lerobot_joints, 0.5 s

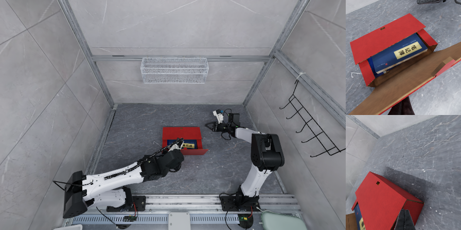R joints 0 108 62 3 -52 10, 446 -175 105, 45 79 -42, 44 -61 -66, 0. L joints -68 68 52 -31 -29 -22, 203 39 187, 67 -36 -64, -52 -85 -6, 0. Camera -114 64 889, 64 -1 -77, 0 -100 1
{"right_j1.pos": 0.0, "right_j2.pos": 108.3, "right_j3.pos": 62.1, "right_j4.pos": 3.0, "right_j5.pos": -52.3, "right_j6.pos": 9.7, "right_grip.pos": 0, "left_j1.pos": -67.9, "left_j2.pos": 67.6, "left_j3.pos": 52.0, "left_j4.pos": -31.2, "left_j5.pos": -28.7, "left_j6.pos": -22.2, "left_grip.pos": 0}

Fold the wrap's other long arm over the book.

{"right_j1.pos": 0.0, "right_j2.pos": 108.3, "right_j3.pos": 62.1, "right_j4.pos": 3.0, "right_j5.pos": -52.3, "right_j6.pos": 9.7, "right_grip.pos": 0, "left_j1.pos": -54.6, "left_j2.pos": 72.6, "left_j3.pos": 53.8, "left_j4.pos": -16.2, "left_j5.pos": -17.0, "left_j6.pos": -9.8, "left_grip.pos": 0}
